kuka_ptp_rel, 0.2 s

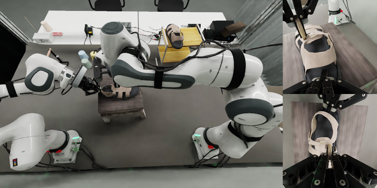R joints 42 25 28 -77 -7 107 -31, 294 120 354, -3 14 -99, 98 18 0, 5. L joints -76 -52 51 -162 -18 141 87, 270 215 304, -20 -76 -62, -96 27 -2, 1. Camera -22 -8 932, 40 -3 -92, -2 -100 2

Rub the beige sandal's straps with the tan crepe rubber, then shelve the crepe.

R: PTP_REL {A1 -2.11, A2 -3.14, A3 0.16, A4 -4.99, A5 1.44, A6 1.90, A7 -1.41}
R: GRIP(0.0)
L: GRIP(0.2)
